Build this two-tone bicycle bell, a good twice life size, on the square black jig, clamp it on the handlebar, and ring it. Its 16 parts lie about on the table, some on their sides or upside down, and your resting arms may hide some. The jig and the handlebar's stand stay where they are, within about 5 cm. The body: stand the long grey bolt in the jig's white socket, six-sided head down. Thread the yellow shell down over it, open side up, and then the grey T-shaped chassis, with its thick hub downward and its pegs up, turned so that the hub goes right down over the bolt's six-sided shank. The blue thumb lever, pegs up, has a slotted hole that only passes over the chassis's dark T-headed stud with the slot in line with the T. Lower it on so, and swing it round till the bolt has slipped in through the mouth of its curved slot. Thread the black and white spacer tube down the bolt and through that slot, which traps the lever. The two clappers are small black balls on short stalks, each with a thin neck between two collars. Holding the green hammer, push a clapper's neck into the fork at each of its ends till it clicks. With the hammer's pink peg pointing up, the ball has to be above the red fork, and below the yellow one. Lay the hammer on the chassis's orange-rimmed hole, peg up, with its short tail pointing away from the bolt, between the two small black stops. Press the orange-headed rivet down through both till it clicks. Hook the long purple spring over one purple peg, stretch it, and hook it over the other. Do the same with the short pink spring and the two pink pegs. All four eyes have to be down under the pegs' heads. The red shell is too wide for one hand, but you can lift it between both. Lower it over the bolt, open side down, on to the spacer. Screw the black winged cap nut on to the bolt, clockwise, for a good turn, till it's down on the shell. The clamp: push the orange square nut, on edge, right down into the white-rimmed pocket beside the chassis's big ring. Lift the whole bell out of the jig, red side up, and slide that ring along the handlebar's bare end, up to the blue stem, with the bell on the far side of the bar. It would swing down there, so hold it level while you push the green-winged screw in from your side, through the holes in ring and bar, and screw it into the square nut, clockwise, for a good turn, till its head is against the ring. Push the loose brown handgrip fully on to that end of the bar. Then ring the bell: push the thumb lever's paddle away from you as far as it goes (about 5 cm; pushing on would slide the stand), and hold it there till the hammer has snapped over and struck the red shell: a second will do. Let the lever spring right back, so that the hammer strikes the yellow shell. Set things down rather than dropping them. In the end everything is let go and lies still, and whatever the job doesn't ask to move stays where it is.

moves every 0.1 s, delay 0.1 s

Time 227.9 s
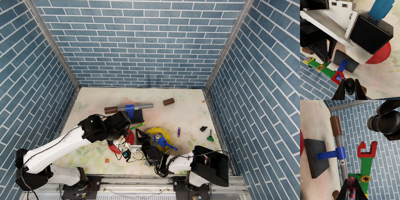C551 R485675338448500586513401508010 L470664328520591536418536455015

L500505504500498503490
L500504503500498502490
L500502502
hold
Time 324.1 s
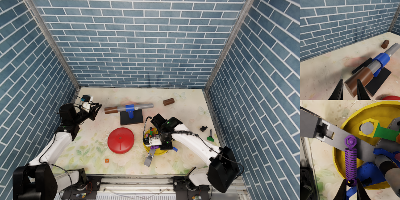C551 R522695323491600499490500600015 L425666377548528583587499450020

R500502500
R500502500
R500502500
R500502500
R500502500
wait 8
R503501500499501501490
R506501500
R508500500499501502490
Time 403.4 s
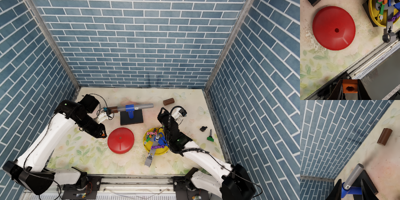C551 R523663365493523597553583484030 L443666325533594495582469453021

R475492489505504502500 L514497515494488496490
R477491491505505503500 L515498516494488496490
R475491490506505503500 L517498518494487496490
R467493486506503504500 L519498522494485496490
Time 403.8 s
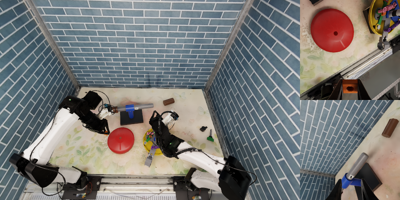C551 R512665361491521597555583487030 L446665329536593493587464465021

R475493489505503504500 L516499518494487497490
R476494490505504504500 L518501520495487496490
R473494489505504504500 L521502523495487496490
R465497486505503504500 L524504526495485495490
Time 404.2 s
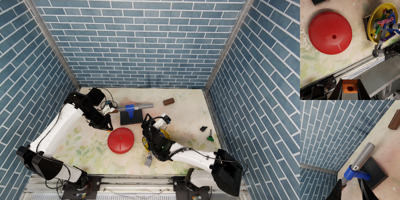C551 R501666356489518598554583491030 L450665334539592492590460480022

R473498489504503503500 L520504523496488496490
R475499489504504504500 L522507525497487496490
R474500488504504504500 L525508530497486495490
R467503485504502504500 L528511533497485495490
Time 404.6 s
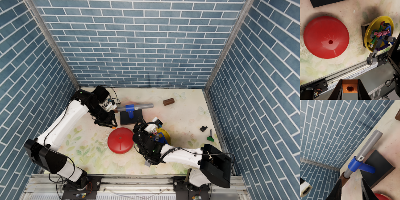C551 R490668352487515598554584494030 L455667339542591492590458493022

R473503488504502503500 L525510530498487495490
R479502491504503503500 L523509528499488495490
R483501492503503503500 L521507526500490495490
R483501492503503502500 L520507524500491496490
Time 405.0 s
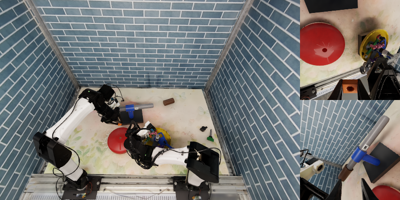C551 R480671348486513598553585497030 L461671346545589494589456506022

R485502493503502502500 L519507522499492496490
R488502494502502501500 L517505519500493497490
R490502495 L515504517500494497490
R491500495 L513503515501495497490
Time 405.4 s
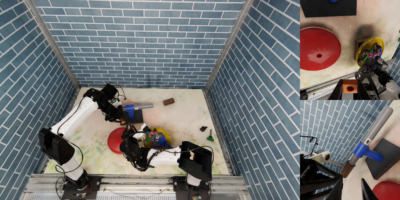C551 R476673346485511598552586498030 L464673351547588496588454513021

R491501495 L512504515501496497490
R492503495502502500500 L512504514500496498490
R492504495 L513505513500497498490
R494503496 L512504512500497498490
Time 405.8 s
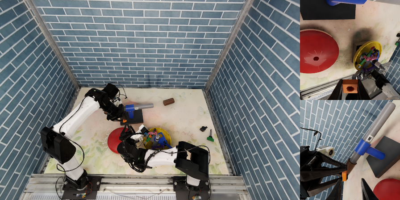C551 R473673345485510598551586499030 L466674353548588497587454517021

R496501497 L510503509
R498498498 L508501508
R499499499 L507501507
R499500498 L507501507
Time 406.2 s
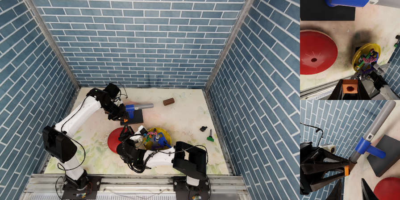C551 R472674345485509598550587500030 L467674354548588497586453519021

R499500498 L507501507
R499501498 L506501505
L504501503
L502500502
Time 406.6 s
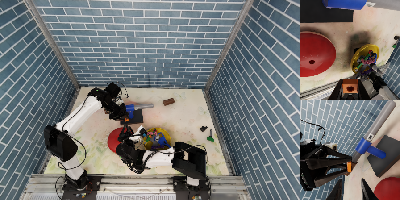C551 R472673344486509599551586500030 L469675355549587498586452519022

hold
hold
hold
hold
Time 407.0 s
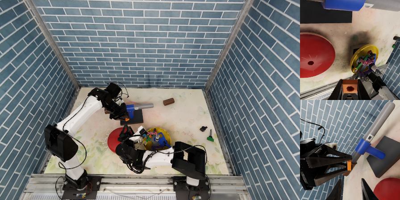C551 R472674344487508599551586499030 L469675356549587498586452519022

R498499508497499499500
R497499514495498499500
R497499517494498500500
R499502517494498500500
R499503514495497500500
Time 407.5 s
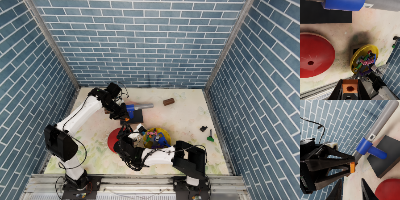C551 R470672347487511598552585497030 L469675356549587498586452519022

R498503512495497500500
R498502510496497501500
R498501510497498502500
R499502510498498502500
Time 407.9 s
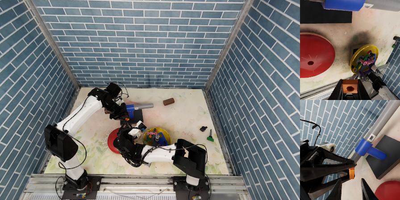C551 R470673350486515598553585495030 L469675356549587498586452519022

R498503512
R498503510
R498502508
R498500505
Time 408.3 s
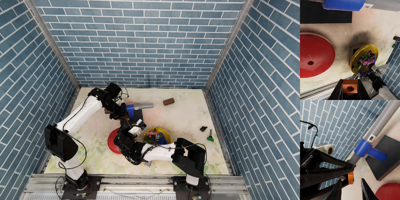C551 R470674352486516598553584494030 L469675356549587498586452519022

R498500504
R498500504
R498500504
R498499504
R498499502
hold
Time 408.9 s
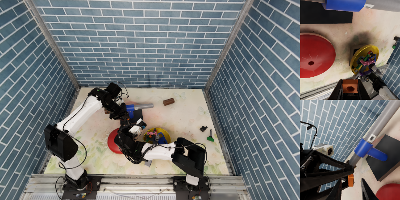C551 R470674353485516598553585494030 L469675356549587499586452519022

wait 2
R501499501
R502498501
R502499501
R502499501
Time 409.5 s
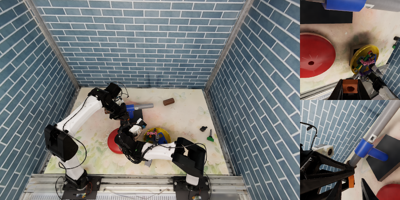C551 R470674354485516597552585494030 L469675356549587499586452519022

R502499500500500500470
R502499500500500500470
R502500499500500499489
R502499499500501500494
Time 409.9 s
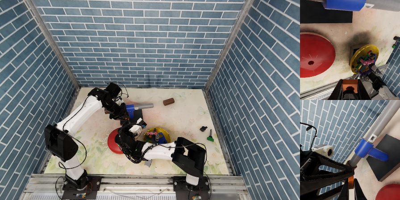C551 R470674354484516597552585494008 L469675356549587498586452519022

R502499499500501500494
R502499499500500500494
hold
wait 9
L499500500501501500515
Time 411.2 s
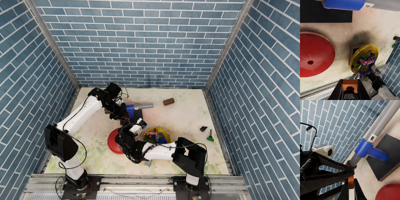C551 R470674354484516597552585494008 L469675356549587498586452519022

L499501500501501500515
L499501500501501500513
hold
hold
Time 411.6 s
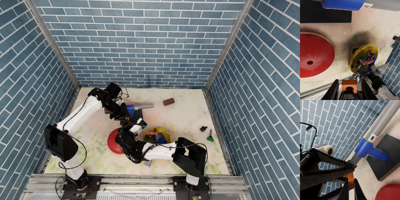C551 R470674354484516597552585494008 L469674356550587498585451519035

L498501499
L493492499
L488482499
L485473499
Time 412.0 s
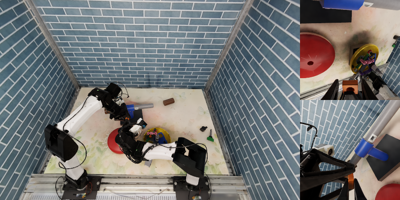C551 R470674354484516597552585494008 L469674355549587498586452518035

L482466500
L486477498
L491490495497500501500
L495500495496500502500
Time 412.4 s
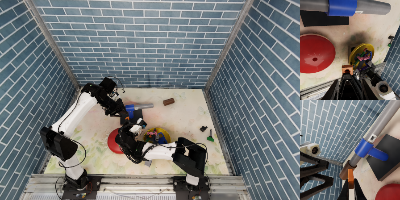C551 R470674354484516597552585494008 L465666356550586501585450516035

L497500497497500501500
hold
hold
L499500502
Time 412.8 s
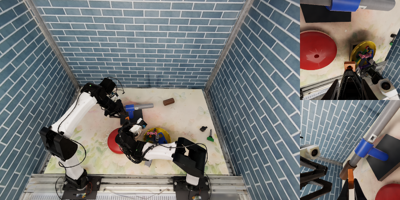C551 R470674354484516597552585494008 L464665355549587498586452517035

L499501502
hold
hold
hold
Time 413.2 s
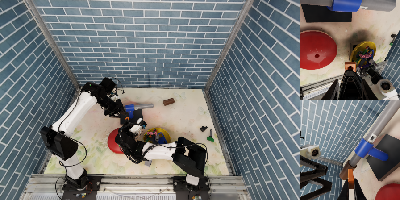C551 R470674354484516597552585494008 L464666355549587498586452518035

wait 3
R502502497499498494494 L487500507503495502500
R505503494498496489494 L473501513505491505500
R507504492497494485494 L463501517507488507500
R507505490497492483494 L457501518508487508500
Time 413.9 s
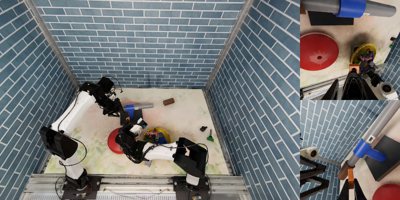C551 R472674353484518597556583494008 L460666358548588501586453521035

R506508489496490481494 L456498517510486509500
R504511489496489480494 L458496516510487509500
R504512488495489480494 L457497517511487510500
R504512488495488480494 L456497518511486510500
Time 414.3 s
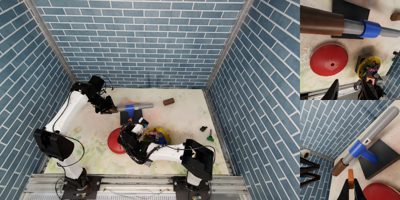C551 R475674351482523596568573495008 L447667364541590513585457530035

R504512487495488480494 L457499517510486510500
R504512486494488480494 L456497518510486510500
R504513486494488480494 L456497519511485510500
R503513486494488480494 L456497519511486509500
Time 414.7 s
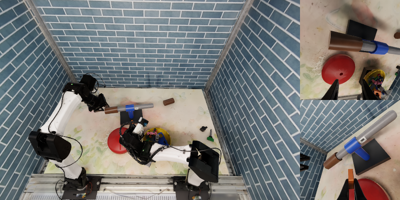C551 R478675348479531593579561498008 L435668370531592524584462538035

R505513484494486479494 L470496512509490507500
R506514482493484476494 L483494507507494505500
R507514480492483475494 L494494502505496503500
R508515479491482474494 L497494500504497503500
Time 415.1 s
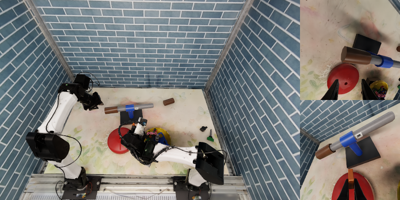C551 R480677345476540589589545504008 L426668374524592531583464543035

R508515478491481474494 L497494499504498502500
R508513478491481474494 L497494498503498502500
R507511478490480475494 L498495498503498501500
R507509479490480476494 L499497499
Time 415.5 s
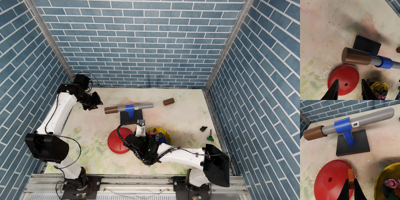C551 R485682339476555580597519516008 L425667374522591534583464543035

R507508479490480478494
R508507479489480478494
R509507479489480478494
R509507479488480479494
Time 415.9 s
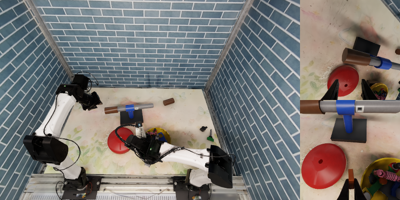C551 R488684335476566571595502530008 L425666374522591535582464544035

R510508478488480479494
R511508478487480480494
R512508478486480481494
R513508479486480481494
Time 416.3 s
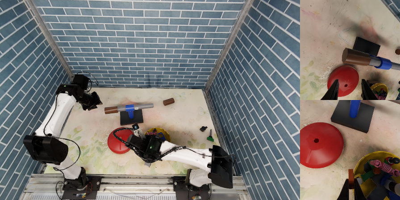C551 R491687329479578559587487547008 L425667374522591535582464544035

R513509478485479481494
R513509477484479482494
R513510476483479482494
R513512476482479482494
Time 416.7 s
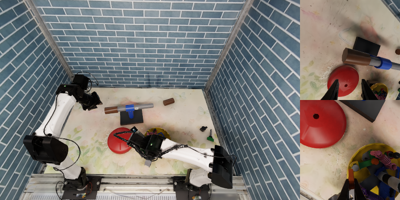C551 R496688324484587546574480564008 L425667374522591535582464544035

R513514475481479482494
R514515475480479482494
R514513475480480484494
R512511477481482487494
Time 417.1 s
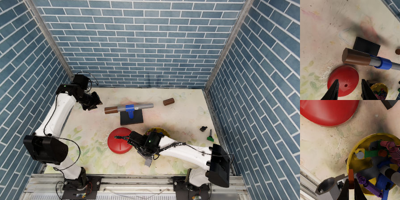C551 R500691319492595530558480579008 L425667374522591535582464544035

R510509479483484489494
R506506483487489492494
R505505485488490494494
R505505486488492494494
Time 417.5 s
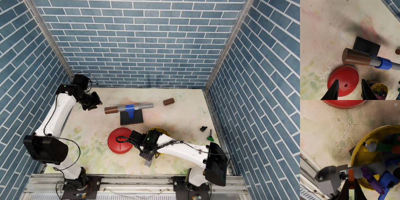C551 R503693315498598519545484588008 L425667374522591535582464544035

R505505487488492494494
R505505486488492494494
R505505486488491494494
R504504488489493495494
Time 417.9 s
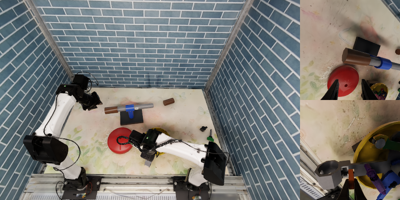C551 R504694313501599512539488591008 L425667374522591535582464544035

R502503490491495496494
R500502492493497497494
R499501493494498498494
R499501493494499498494
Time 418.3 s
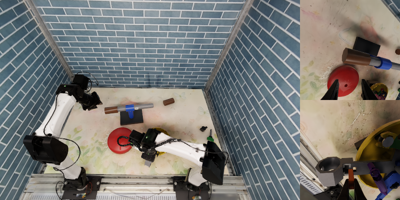C551 R505695312503600509535491593008 L425667374522591535582464544035

R499501493494499498494
R500501494495500499494
R501501496497500499494
R501500498
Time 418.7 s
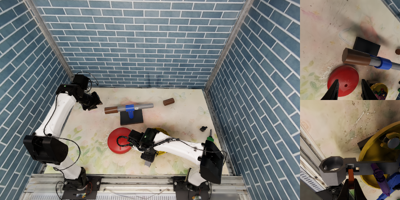C551 R505695311504600505534494594008 L425667374522591535582464544035

hold
hold
hold
hold
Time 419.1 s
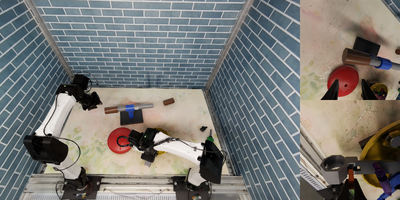C551 R505695311505600504534495594008 L425667374522591535582464544035

R500502501
R500503501500502499494
R500505501500503499494
R500506502500504499494
R500504502500503499494
R500503501
R500502501
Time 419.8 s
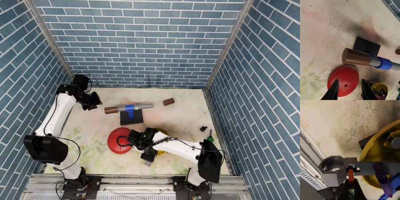C551 R505696311507600503535495594008 L425667374522591535582464544035

R499501501
hold
R499501500
R499502501500502501494
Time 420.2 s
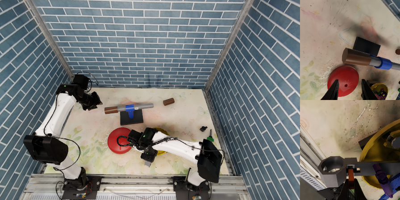C551 R505696311507600503536495593008 L425667374522591535582464544035

hold
hold
hold
hold
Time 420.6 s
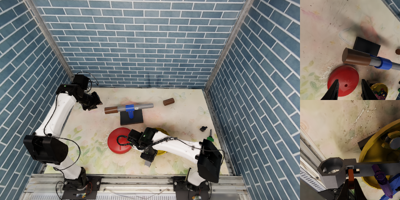C551 R505696311506600503537495593008 L425667374522591535582464544035

R501501499
R502501498
R502501499
R502501499
hold
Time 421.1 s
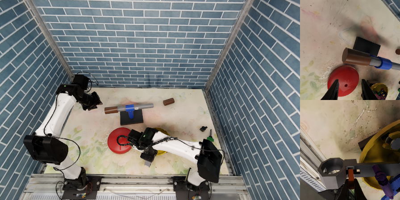C551 R505697311506600503537495593008 L425667374522591535582464544035

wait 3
R500501500
R500502500500498500494
R500504500
R500504500
R499505500
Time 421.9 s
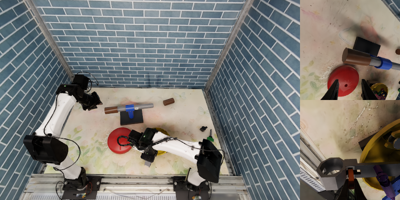C551 R505698311506600502537495593008 L425667374522591535582464544035

R498506501
R499505501
R500504501
hold
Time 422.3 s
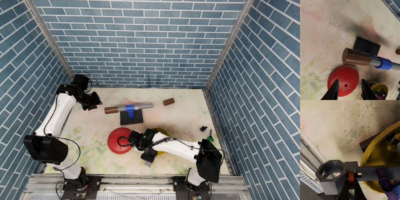C551 R505699311506600502537496593008 L425667374522591535582464544035

hold
hold
hold
R500500501500499500514
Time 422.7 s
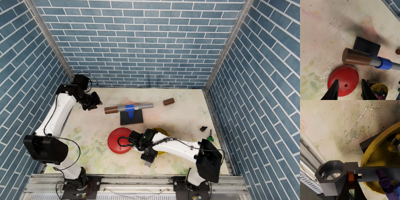C551 R505699311506600502537496593008 L425667374522591535582464544035

R500500501501499500510
R500500501501500500507
hold
hold
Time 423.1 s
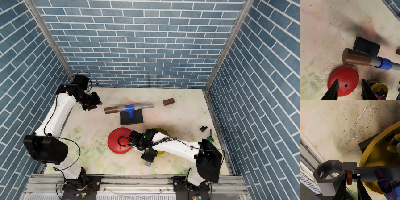C551 R505699311506600503537496593017 L425667374522591535582464544035

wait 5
R499486499 L501492497500508502500
R499472498499501500500 L502485494500516504500
R490464501502505504510 L503478493501523506507
R481461504504508508510 L504474491501527506507
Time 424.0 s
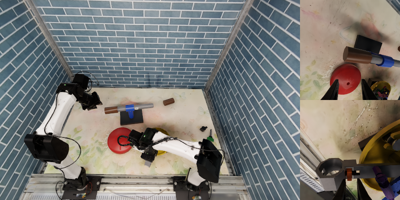C551 R505696312505600503537495593019 L425665373522592532586466539036

R475477506506512511520 L505478487501529506508
R470489507508514513515 L505484485500530506505
R464501510509516515523 L504492483500530506506
R458507514511517518516 L504494485500530505500
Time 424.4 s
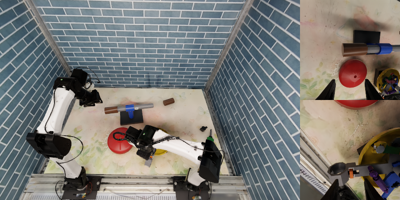C551 R498690313496600508547495588044 L426659372523593528595472515046

R456515517512517519523 L504497486502531504506
R454519519513518520515 L505497488504531503500
R463512516510513515507 L503496491504523502500
R462514517510513516515 L503498492505521501500
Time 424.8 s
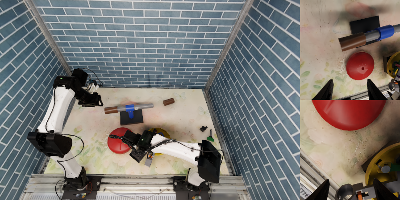C551 R489696316484597518560494580070 L426659368526594521597476488052

R460517517511514517515 L503499492506522501500
R466517514510512514508 L503499492506519500500
R465521514510512514506 L503495493508519500508
R464522516510512516506 L503492494510519499508
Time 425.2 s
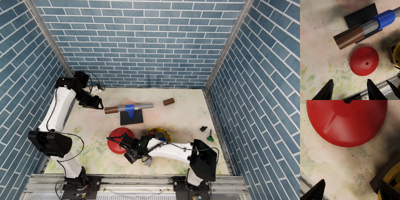C551 R481703319477593528568495573086 L427663367527595516593478471054

R464525517510512516500 L503491493510519499500
R471516513508509513500 L503494492510523499500
R477503511507506511500 L504497491509526499500
R482493508506504509500 L505501490508528499507
